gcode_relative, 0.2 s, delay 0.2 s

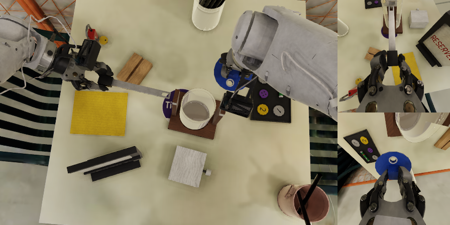R 504 -170 201, 13 0 -99, 24 97 3, 26. L 470 168 147, -14 -81 -57, -98 18 0, 28. Camera 215 -20 915, 23 2 -97, 7 -100 0

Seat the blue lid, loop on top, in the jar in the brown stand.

T1 G91 G1 X-19.1 Y20.6 Z2.0 A-0.3 B2.1 C1.1 S0.0
T2 G91 G1 X0.0 Y0.0 Z0.0 A0.0 B0.0 C0.0 S0.0
